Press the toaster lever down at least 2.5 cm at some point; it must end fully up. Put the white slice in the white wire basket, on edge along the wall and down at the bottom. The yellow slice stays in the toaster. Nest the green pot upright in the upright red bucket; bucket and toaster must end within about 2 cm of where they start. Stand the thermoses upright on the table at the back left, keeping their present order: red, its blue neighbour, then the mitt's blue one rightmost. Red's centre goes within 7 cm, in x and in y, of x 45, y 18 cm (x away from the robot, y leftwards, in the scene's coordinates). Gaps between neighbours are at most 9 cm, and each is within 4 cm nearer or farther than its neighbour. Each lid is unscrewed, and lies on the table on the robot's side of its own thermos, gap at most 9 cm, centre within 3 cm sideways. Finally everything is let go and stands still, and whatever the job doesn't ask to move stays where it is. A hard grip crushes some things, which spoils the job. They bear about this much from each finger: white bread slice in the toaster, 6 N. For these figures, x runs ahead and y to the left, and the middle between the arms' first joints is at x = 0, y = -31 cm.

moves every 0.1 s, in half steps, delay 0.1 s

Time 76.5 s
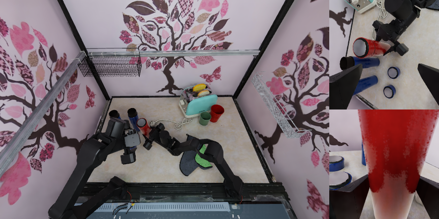C551 R459695364422517561557476579059 L455650326528579555521551417085

R512468467532500487490
R512470467532500487490
R512470467532500487490
R511468466532500487490
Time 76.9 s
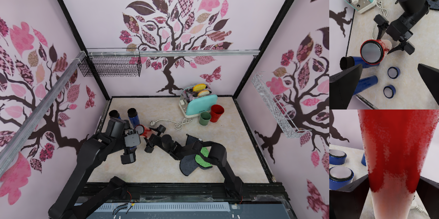C551 R461690358423512562552456573059 L455650326528579555521551417085

R512470467532500487490
R512472467532500487490
R507480481520500491490
R503488494507500498490
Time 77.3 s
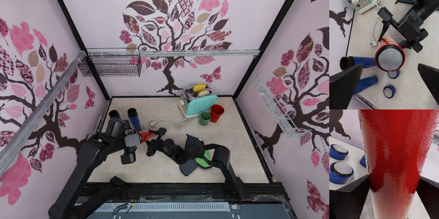C551 R463686352423507563545437563059 L455650326528579555521551417085

R500492500
R499494499
R499496499
R499496499
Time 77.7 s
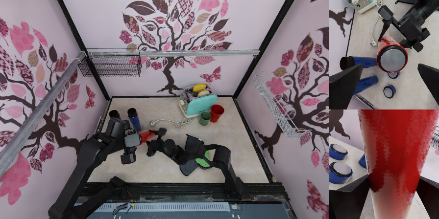C551 R463684351423506563546436562059 L455650326528579555521551417085

R500496500
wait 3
L502512504
L503524508
L504528510
L503516506
L504516507
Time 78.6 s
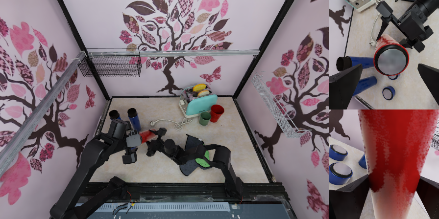C551 R463684351423506563546436562059 L455654327527579555521551417085

L506520511
L507524515
L504514510
L504516510
